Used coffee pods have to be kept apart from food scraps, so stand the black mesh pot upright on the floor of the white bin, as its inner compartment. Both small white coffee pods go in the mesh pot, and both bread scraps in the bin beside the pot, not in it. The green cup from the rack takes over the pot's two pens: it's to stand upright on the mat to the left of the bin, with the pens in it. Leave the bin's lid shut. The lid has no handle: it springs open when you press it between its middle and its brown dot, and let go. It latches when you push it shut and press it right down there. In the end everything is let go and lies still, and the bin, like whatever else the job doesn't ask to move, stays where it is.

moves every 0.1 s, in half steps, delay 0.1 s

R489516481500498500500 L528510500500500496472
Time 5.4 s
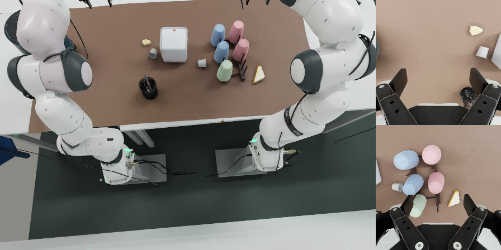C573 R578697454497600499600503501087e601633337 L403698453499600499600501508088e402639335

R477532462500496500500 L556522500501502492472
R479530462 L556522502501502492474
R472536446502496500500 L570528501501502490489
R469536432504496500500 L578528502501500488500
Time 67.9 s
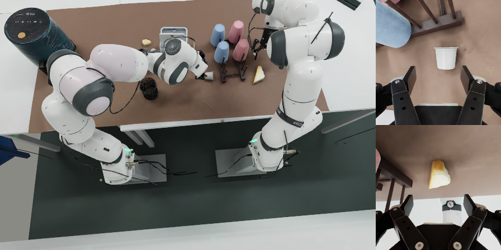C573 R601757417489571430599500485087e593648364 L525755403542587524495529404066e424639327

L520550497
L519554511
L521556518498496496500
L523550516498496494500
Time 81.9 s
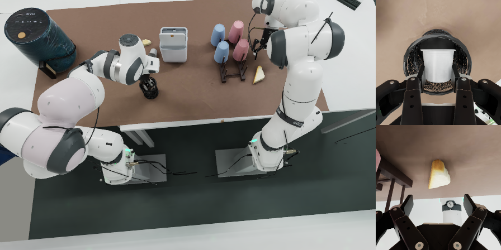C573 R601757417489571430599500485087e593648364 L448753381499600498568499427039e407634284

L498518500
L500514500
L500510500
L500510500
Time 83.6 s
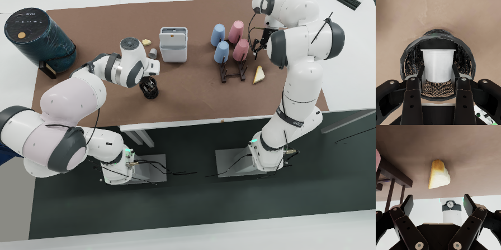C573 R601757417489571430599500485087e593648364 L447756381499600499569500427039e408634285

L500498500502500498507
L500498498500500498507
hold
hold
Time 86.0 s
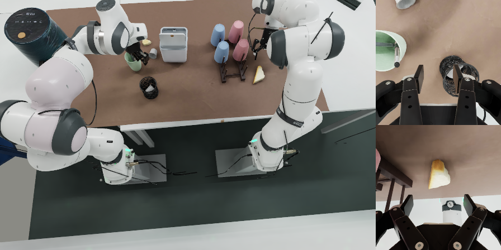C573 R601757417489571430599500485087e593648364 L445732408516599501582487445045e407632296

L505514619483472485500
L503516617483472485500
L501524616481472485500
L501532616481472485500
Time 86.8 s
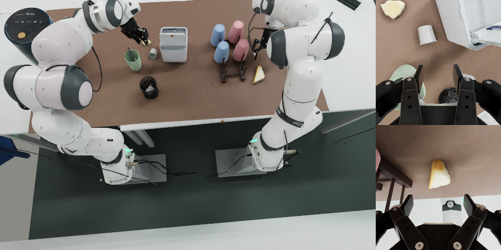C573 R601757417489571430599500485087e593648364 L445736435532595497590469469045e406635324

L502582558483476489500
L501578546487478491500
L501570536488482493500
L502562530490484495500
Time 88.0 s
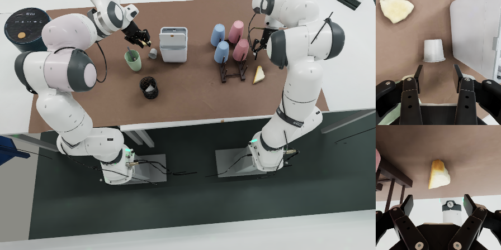C573 R601757417489571430599500485087e593648364 L445751441542591493589458486045e405640337

L498534522494492500500
L498530522496494500500
L498528522496494500500
L498526522496494500500
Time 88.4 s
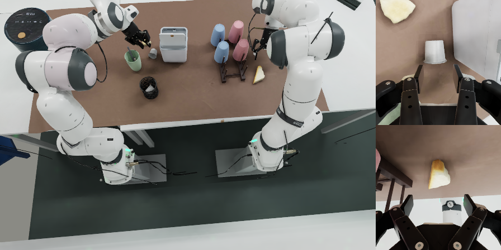C573 R601757417489571430599500485087e593648364 L445752441542590493589457486045e405641339

L499528520496494500500
L499526518496496500500
L499520514
L499510510
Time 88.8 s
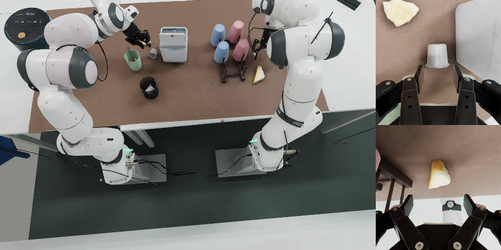C573 R601757417489571430599500485087e593648364 L445755443543590493589457489045e405642341

L500500504
L500494498
L500492494
L499494492
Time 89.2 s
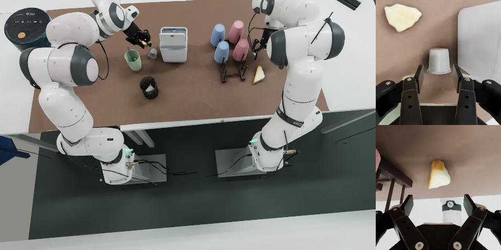C573 R601757417489571430599500485087e593648364 L445756445543590493589457489045e405643343

L499494492
L499494492
L499496492
L499496492
L499498490
L499500490
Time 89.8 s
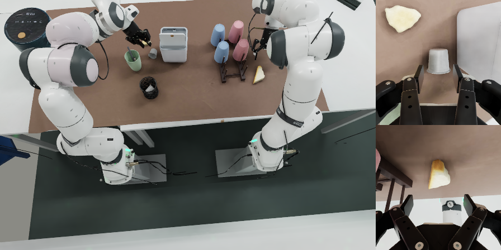C573 R601757417489571430599500485087e593648364 L445755445543590493589457489045e405643342

L499502490
L499502492
L498502496
hold
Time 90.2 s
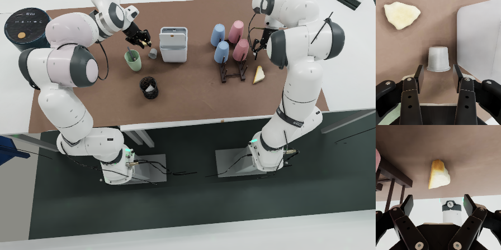C573 R601757417489571430599500485087e593648364 L445756444543590493589457489045e405643342

hold
hold
hold
L508518499500500502521
L518538497500500502521
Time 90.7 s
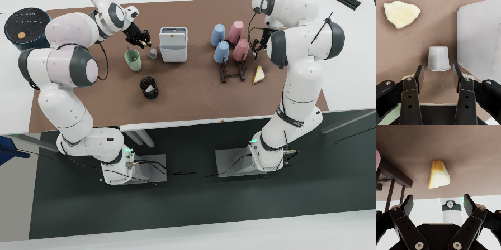C573 R601757417489571430599500485087e593648364 L445756443543590493589457489046e405643342

L524550498500500500520
L528558504502500500508
L527556508
L525548512
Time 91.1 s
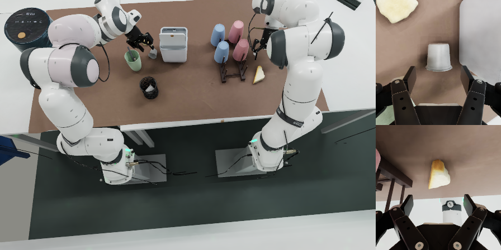C573 R601757417489571430599500485087e593648364 L447761441542591491590458489066e406643343

L523540514
L521534516
L521530516
L521530516
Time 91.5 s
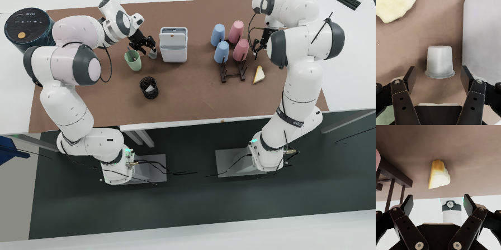C573 R601757417489571430599500485087e593648364 L449765441541591491590458489066e406645345

L521530516
L521530516
L519524515
L517520515
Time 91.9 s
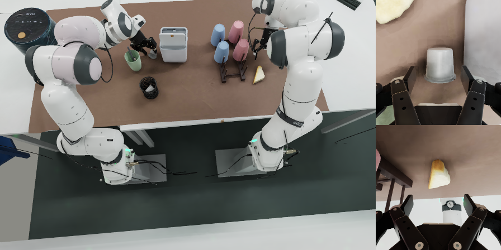C573 R601757417489571430599500485087e593648364 L450768440541591491590458489066e406645346

L515516515
L515514515
L515512515
L511512513
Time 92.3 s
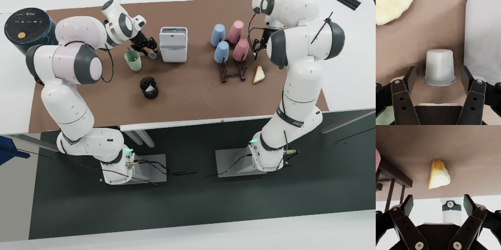C573 R601757417489571430599500485087e593648364 L451768441542591492590458490066e407646346

L507510511
L503504508
L501500508
L502496506
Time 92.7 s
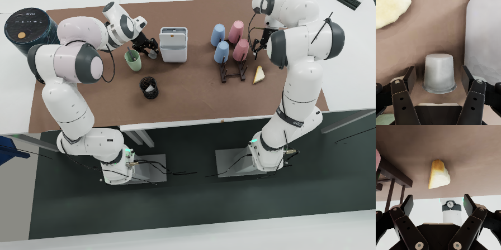C573 R601757417489571430599500485087e593648364 L451770442542590493590457489066e407647348

L502496504
L500496502
hold
hold
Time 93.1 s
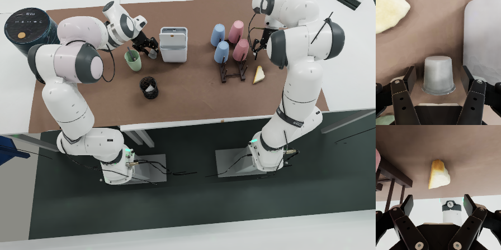C573 R601757417489571430599500485087e593648364 L452770443542590493590457489066e407647348

hold
hold
L500500498498500500460
L500500498498500500460
L500500498498500500460
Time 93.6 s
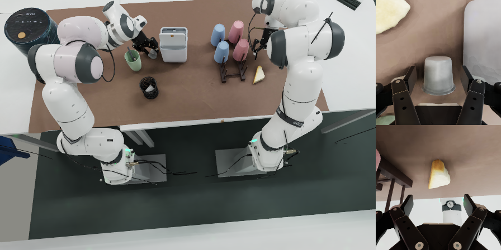C573 R601757417489571430599500485087e593648364 L452770443543590493590457489050e407647348

L500500498498500500460
L498500498498500500460
L498500500500500500460
L498500500500500500460
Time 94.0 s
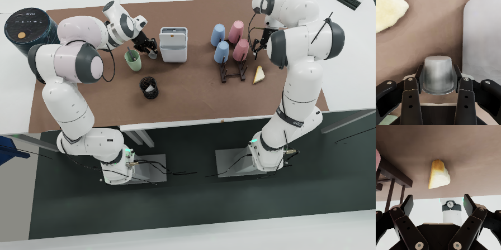C573 R601757417489571430599500485087e593648364 L452770442543590492589457489043e407647348

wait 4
L486476503
L474450504
L466406501504506504490
L460368497507514511490
L468346478515526519490
